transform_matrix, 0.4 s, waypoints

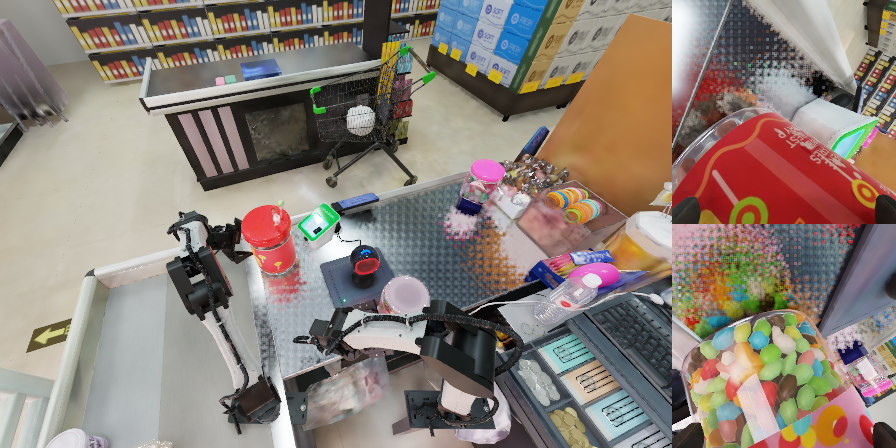R 194 -71 80, 55 -52 -66, 84 33 44, 93. L 476 350 84, 45 -70 -55, 59 -24 78, 94. Camera -90 42 842, 64 2 -76, 1 -100 -2
right matrix: 0.013 0.837 0.548 0.194 0.792 0.326 -0.516 -0.071 -0.610 0.441 -0.659 0.080; gripper: 0.093
left matrix: 0.674 0.586 0.450 0.476 0.673 -0.236 -0.700 0.350 -0.304 0.775 -0.554 0.084; gripper: 0.094

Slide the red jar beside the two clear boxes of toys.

right matrix: -0.040 0.833 0.551 0.217 0.784 0.368 -0.500 -0.122 -0.620 0.412 -0.668 0.078; gripper: 0.094
left matrix: 0.752 0.576 0.320 0.461 0.568 -0.321 -0.758 0.315 -0.334 0.752 -0.568 0.089
